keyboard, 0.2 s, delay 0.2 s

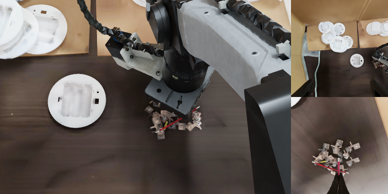R 57 668 268, 0 100 -1, 51 1 86, 2. L -199 388 280, -2 87 50, 100 3 0, 93. Camera 712, 1 93 38, 100 -1 0

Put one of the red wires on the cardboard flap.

R> d21 f4 w54 q7 x2
